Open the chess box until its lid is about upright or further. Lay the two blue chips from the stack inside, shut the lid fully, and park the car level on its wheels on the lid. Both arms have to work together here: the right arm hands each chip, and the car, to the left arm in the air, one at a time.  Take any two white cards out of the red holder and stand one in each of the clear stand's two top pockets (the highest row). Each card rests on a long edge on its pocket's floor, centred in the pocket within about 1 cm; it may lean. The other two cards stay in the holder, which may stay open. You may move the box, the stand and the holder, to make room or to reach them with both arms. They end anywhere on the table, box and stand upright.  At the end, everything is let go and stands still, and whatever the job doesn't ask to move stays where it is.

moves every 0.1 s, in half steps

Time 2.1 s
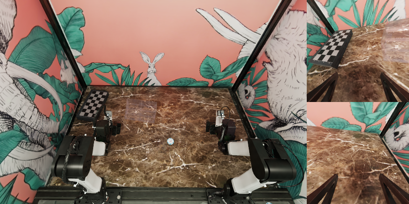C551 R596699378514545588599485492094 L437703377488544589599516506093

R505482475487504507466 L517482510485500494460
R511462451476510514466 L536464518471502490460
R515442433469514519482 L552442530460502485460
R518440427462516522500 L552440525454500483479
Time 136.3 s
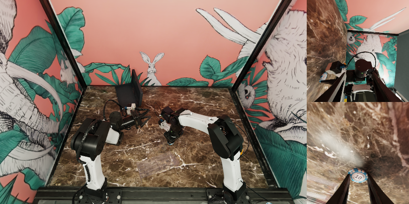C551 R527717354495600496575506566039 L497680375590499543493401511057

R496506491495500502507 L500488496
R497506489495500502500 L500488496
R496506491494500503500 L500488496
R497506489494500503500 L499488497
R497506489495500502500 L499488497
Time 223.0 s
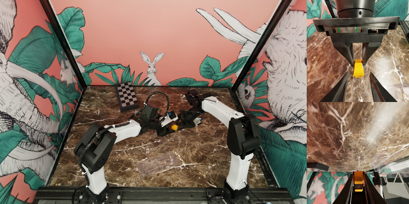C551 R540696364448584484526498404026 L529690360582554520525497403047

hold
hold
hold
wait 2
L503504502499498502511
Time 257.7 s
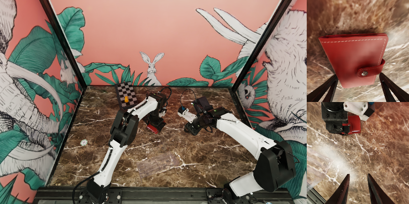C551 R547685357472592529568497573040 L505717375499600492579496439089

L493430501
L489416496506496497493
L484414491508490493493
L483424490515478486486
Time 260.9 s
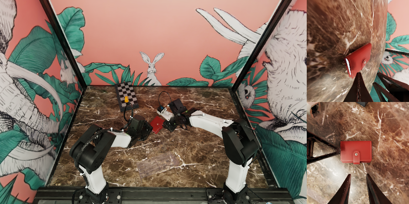C551 R519702372462586533564498577035 L500710370550564559542423548000

R466510524506500506500 L501472526514480483500
R469508522504500505500 L501470526515482486500
R468504523506500506500 L501468526515484486500
R469504522506500506500 L500468528515484486500
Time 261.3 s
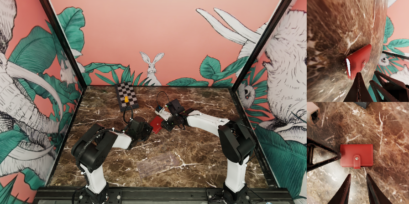C551 R516703374461586534563498577035 L501711371550561561535421550000

R469506522506500506500 L500470525514484487500
R474506517 L500470525515486490500
R479504516 L499470522516488493500
R483500513 L499470522515490494500
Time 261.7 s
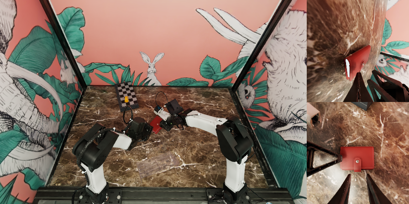C551 R515704375460585534563498577035 L501711371550559563531420551000

R483500513 L498470520515492494500
R486500513 L498472520514492496500
R486500513 L498472520514492496500
R486500513 L498472520514492496500
R486500513 L498472520514492496500
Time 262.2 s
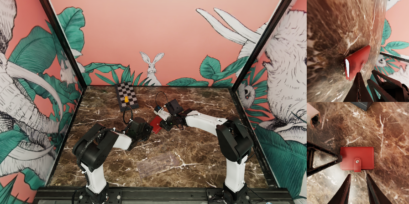C551 R515704375460585535563498577035 L501711371550559563531420551000

R486500513 L498472520514492496500
R487502511 L498472520514492496500
R490502506 L498472520514492496500
R496500502 L497476517513494498500
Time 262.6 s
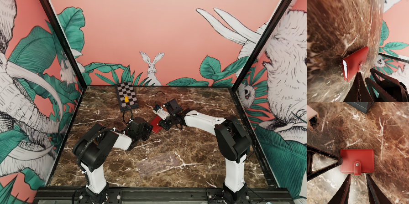C551 R513704376459584535563498577035 L501710372550557565530418549000

L499482513508496498500
L501486507
L500490504
L501492503
L501492503
L501492503
L501492503
L501492503
L501492503
L501492503
L501492503
L501492503
L501492503
L501494503
L501494503
L501494503
R493510505 L503504502
R486518508 L507514504
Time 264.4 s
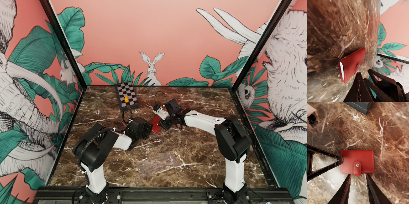C551 R512704376459584536563498577035 L501708374549555568528416547000

R481528510 L507522504
R483532509 L506530501
R489528507 L504528500
R491520508 L503522499
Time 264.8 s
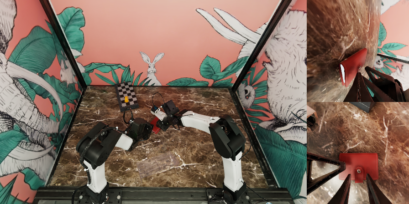C551 R510708377459584535563498578035 L502710374549554568528416546000

R493516508 L503522499
R494514506 L501522498
R498516503 L499524497
R501518503 L500526496
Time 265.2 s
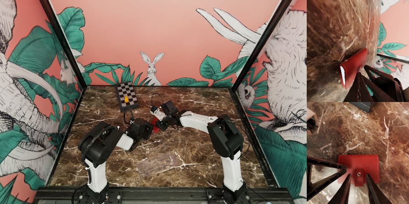C551 R509710378458584536563498578035 L502711375549553569527415546000

R502520501 L500524496
R503522499 L498522495
R504520498 L498520495
R505520496 L498518495
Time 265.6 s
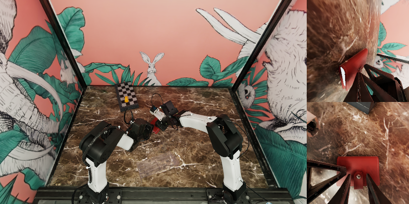C551 R508710379458583537563498577035 L502712375549553569527415545000

R506520494 L498520495
R507520492 L497520494
R507520492496502495500 L497520494
R507518492496502495500 L497520494
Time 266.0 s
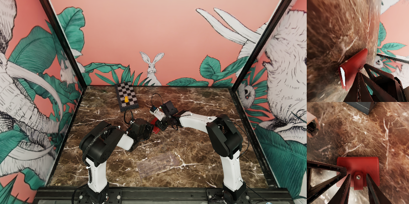C551 R508710379457583537563498577035 L502712375550553569527415545000

R507520492496500495500 L497520494
R508518493 L497520494
R508518493 L497520494
R508516493 L497518494
R508516493 L498512495
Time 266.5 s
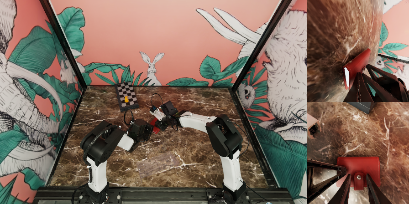C551 R508710379458583537563498577035 L502714374549554568528416547000

R508516493 L501504498
R508516493
R508516493
R508516493
R507514495
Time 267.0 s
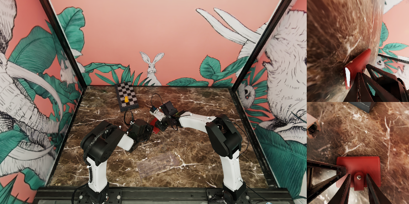C551 R508711379458583536563498577035 L502714374549554568528416547000

R507512495
R506508494
R506508494
R506508494
R506508494
R506508494
R506508494
R506508494
R506508494
R506508494
R506508494
R506508494499500497494
R506508494499500497494
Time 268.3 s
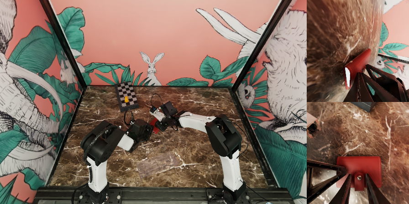C551 R508711379458583536563499578033 L502714374549554568528416547000

R506508497498502496488
R508508498498502496488
R510508499498502496488
R505506496498500496488
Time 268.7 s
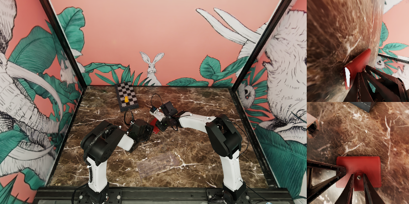C551 R508711379458583537563498577022 L502714374549554568528416547000

R505508496498500496494
R505508496498500496494
R506508497498500496494
R505508496498500496504
R505508496
R506508497
R505508496
R505508496
R506508497
R505508496
R505508496
R505508496
R506508497
R505508496
R505508496
R504504498498500499500 L490522485490500506500
R502502501 L483544472482500511500
L475566458472500517500
L467586445463500521500
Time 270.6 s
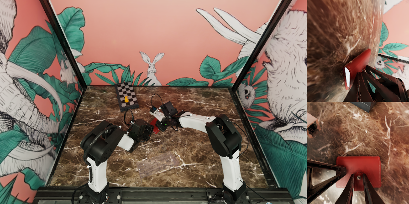C551 R508711379458583537563498577021 L502714374549554568528416547000

R495484509504500505500 L469582446464500519500
R488466516509500508500 L468582447466500520500
R482450524514500512500 L468582447466500520500
R475432532519500515500 L468582447466500520500
R475434532519500515500 L468582447466500520500
R475434532519500515500 L468582447466500520500
R476434530519500515500 L468582447466500520500
R476434530519500515500 L468582447466500520500
R489454515509500508500 L468582447466500520500
R501470503503500502500 L468582447466500520500
R507478495498500499500 L468582447466500520500
R507478495 L473568455472500517500
R507478495 L476558461476500514500
R505476496 L480550466479500513500
R505476496 L482544471481500510500
R505476496 L483540474483500509500
R505476496 L486534476484500507500
